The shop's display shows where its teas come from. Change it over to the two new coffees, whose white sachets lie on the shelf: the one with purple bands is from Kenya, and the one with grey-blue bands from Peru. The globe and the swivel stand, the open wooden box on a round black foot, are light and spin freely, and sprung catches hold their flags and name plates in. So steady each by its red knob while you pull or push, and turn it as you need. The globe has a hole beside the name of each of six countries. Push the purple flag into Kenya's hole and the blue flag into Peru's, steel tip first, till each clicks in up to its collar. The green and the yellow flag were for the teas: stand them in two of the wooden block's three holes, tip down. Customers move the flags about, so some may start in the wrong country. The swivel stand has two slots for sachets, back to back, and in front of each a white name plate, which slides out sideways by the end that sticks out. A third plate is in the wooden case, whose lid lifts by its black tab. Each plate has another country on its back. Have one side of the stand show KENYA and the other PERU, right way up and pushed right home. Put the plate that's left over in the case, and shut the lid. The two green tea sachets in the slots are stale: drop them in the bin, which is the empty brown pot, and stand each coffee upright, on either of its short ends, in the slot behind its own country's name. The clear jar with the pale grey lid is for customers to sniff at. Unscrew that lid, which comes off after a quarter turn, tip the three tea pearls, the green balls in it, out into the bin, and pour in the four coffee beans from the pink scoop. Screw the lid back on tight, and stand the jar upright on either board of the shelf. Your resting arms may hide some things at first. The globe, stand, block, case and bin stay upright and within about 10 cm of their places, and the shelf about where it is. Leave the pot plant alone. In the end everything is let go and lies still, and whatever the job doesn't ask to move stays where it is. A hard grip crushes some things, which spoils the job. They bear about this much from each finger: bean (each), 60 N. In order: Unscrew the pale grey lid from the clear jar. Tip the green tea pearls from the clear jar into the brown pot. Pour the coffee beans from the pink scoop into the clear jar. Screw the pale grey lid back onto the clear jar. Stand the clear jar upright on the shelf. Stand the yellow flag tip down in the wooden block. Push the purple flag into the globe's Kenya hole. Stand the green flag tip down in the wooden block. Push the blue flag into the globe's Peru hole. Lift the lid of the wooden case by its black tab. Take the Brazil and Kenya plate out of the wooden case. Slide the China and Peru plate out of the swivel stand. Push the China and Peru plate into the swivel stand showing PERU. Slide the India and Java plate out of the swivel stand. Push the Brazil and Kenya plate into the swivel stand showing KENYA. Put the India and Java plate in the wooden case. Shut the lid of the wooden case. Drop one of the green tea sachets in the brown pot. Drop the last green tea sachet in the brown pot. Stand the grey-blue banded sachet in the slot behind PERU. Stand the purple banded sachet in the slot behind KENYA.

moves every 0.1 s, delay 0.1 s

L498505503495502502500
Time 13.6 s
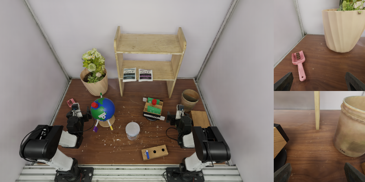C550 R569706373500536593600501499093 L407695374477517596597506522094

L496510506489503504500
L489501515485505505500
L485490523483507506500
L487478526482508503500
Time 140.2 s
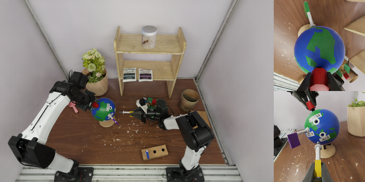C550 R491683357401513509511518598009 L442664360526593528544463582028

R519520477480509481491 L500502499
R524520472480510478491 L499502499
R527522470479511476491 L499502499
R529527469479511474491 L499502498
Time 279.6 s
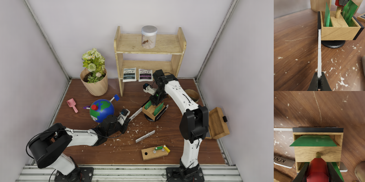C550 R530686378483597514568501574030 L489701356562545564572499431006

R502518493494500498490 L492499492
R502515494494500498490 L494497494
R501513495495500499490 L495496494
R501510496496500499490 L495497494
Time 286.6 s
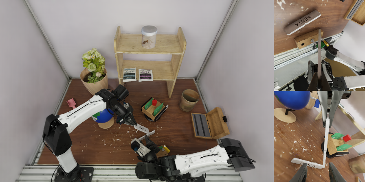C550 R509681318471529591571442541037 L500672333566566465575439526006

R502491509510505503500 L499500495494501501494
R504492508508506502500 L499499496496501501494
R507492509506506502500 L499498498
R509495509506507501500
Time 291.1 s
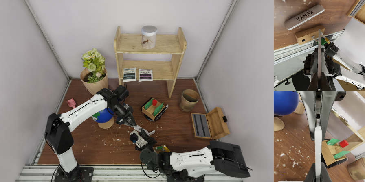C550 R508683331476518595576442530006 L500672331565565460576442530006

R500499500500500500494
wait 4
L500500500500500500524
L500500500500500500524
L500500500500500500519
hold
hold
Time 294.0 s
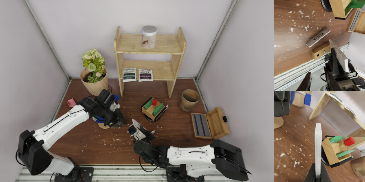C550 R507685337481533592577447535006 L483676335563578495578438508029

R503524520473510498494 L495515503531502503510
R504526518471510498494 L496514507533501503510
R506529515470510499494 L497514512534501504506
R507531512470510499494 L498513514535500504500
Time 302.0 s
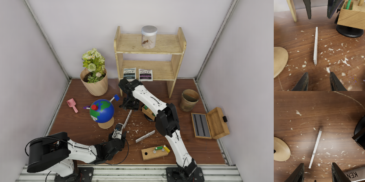C550 R492696372489599506599511494047 L479708339530543585594502466039

R521457506508474504500
R518467502506477502500
R515474500505479501500
R514478500505481501500
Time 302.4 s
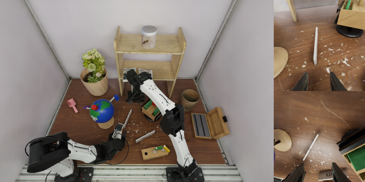C550 R498684377483598512598515517047 L479707339530543585594502466039

R516478500505482501500
R517477501506483501500
R518477501506483501500
R518478500506483500500
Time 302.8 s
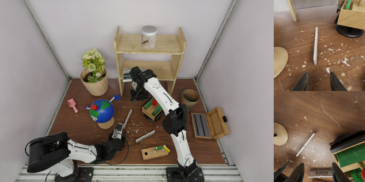C550 R503679378482597514594513532047 L479707339530543585594502466039

R519481499505482500500
R520483499505482499500
R520484498505483499500
R521486498505483499500
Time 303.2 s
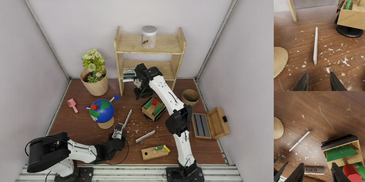C550 R509675379482597516589509545047 L479707339530543585594502466039

R522489496505483498500
R522491497505483498500
R521492498505483498500
R521492500506483499500
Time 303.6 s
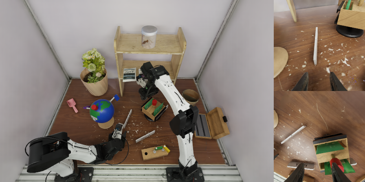C550 R516672379483597517582504557047 L479707339530543585594502466039

R523496499505483499500
R524499498504485499500
R521501498504486500500
R516501498503488501500
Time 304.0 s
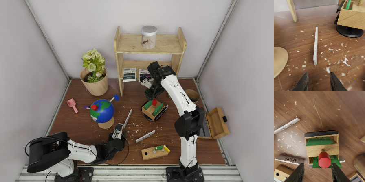C550 R525672379484597518574500567047 L479707339530543585594502466039

R512500498503489501500
R505498499503492502500
R503500498501494503500
R501502497500496503500
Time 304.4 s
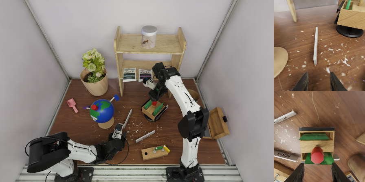C550 R530673378484597518569498573047 L479707339530543585594502466039

R503504496499498503500
R503505495499499503500
R504503495499499503500
R503501496499499503500
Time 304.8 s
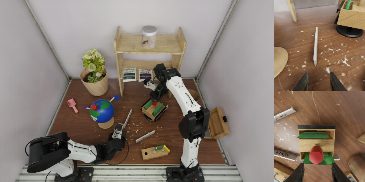C550 R532675378485597516568499573047 L479707339530543585594502466039

R501499497500499503500
R499499497500499503500
R498499496500498503500
R497498497500498503500
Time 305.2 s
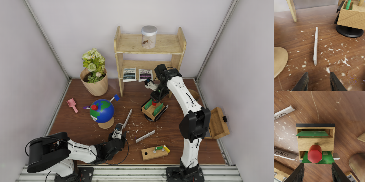C550 R533676377485598516569499573047 L479707339530543585594502466039

R497498497500498503500
R497498497500499503500
R498498497
R499498498
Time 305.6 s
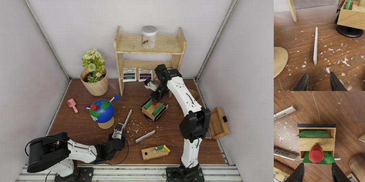C550 R532675377483597515568500573047 L479707339530543585594502466039

hold
hold
hold
hold
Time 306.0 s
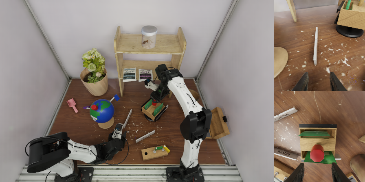C550 R532675377482597516568501573047 L479707339530543585594502466039

R497506503501500500500 L502501506500501499500
R494512506503500501500 L505502512500502498500
R492520506 L507506520500503498500
R491523506 L506510526499503499500
R492520505502500500500 L506512527
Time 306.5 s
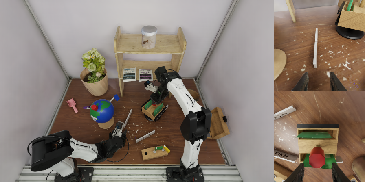C550 R532680377482597515568501573047 L480709343531543585594501466039

R493516504501500500500 L507511527500503500500
R493508504 L508510522500502500500
R494504502 L506510517
R494502501 L504506510
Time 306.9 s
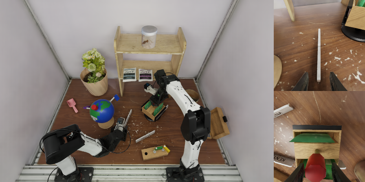C550 R532685378482597516568501574047 L481712351530545584594501466039

R495502500 L502505505
R495502499 L501503503
R495502499 L501502502
R496502499 L500503502
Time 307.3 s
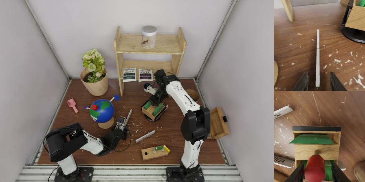C550 R531685378482597516568500574047 L482713352532544584594500465039

R498502499 L499504502
R500502500499501499466 L499503502
R501502501499501499466 L499502502
R501502500500501499481
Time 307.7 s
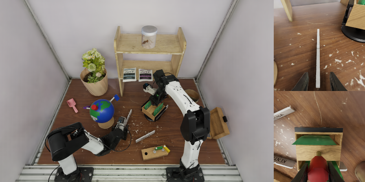C550 R530685378481597516568501573031 L482714353532544584593500464039

R501502500499500499484
R500502500499500499484
R501502500500500499484
L499501499500499501460
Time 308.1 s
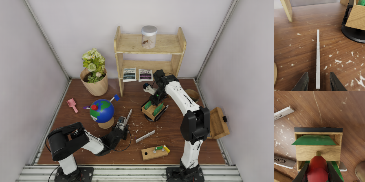C550 R530685378482597516568501573030 L482714353532544584593500464039

L499501499499499501460
L499501500499499501482
L499501500500499501495
L499501499500499501495
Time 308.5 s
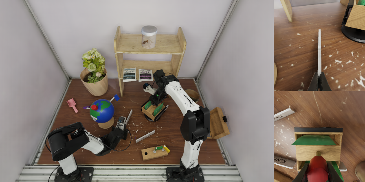C550 R530685378482597516568501573030 L482714353532544584593501464005

L499501499500499500495
L500495498499500501495
L500490497498502503495
L506484494499510502495
L511480492500518500494
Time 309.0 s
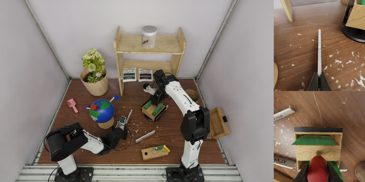C550 R530685378482597516568501573030 L482713353531545583593502464006

L513484492500518499494
L510487491500521500494
L509490488500524500494
L507491488500521500494
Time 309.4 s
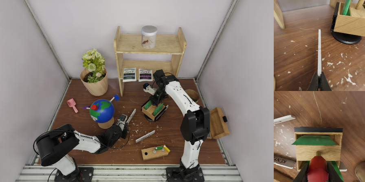C550 R530685378482597516568501573030 L485707352544545578587501451006

L508489490501519499494
L508489491501518498494
L505489494502516498494
L504489494502514498494
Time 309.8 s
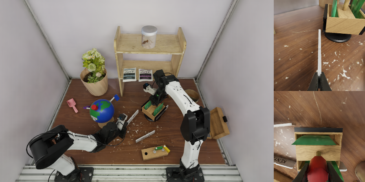C550 R530685378482597516568501573030 L485705352555545571579500439006

L504490495502510498494
L502490497502508498494
L501490499502505498494
L501490499502504498494
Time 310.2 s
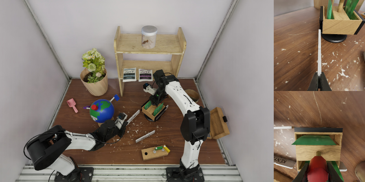C550 R530685378482597517568501573030 L485704352559544567575500434006

L502490498502504497494
L503490498502504497494
L503490498502503497494
L503490498503503497494
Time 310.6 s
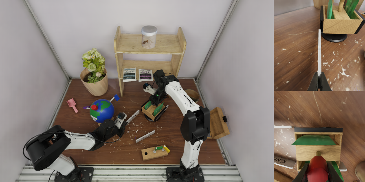C550 R530685378482597517568501573030 L485704352560545566574500433006

L503490498503503497494
L503491498502502498494
L502493499502502498494
L500497500
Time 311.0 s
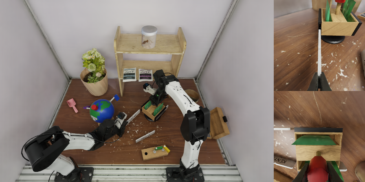C550 R530685378482597517568501573030 L486702352562543566573500431006

L500500500
hold
hold
hold
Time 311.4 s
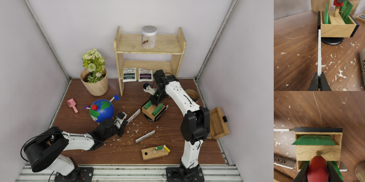C550 R530685378482597517568501573030 L486701352563542566572500431006

hold
L499502500
L499502500
L500503501
L501503502
L502503503
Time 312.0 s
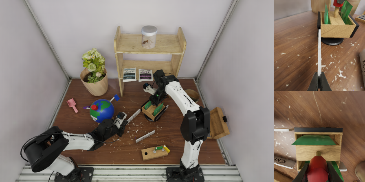C550 R530685378482597517568501573030 L486701352563541566572500431006

L503502504
L503500504
L503498504
L503496504
